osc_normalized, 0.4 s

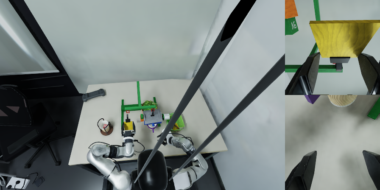R 285 -114 60, 49 47 -74, 59 -80 -11, 66. L 319 119 263, 100 2 1, -2 100 1, 53. Camera -59 41 1023, 62 -3 -78, -6 -100 -1

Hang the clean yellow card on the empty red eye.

[0.000, 0.000, 0.000, 0.000, 0.000, 0.000, -0.61, 0.038, -0.003, 0.014, 0.000, 0.000, -0.004, 0.70]
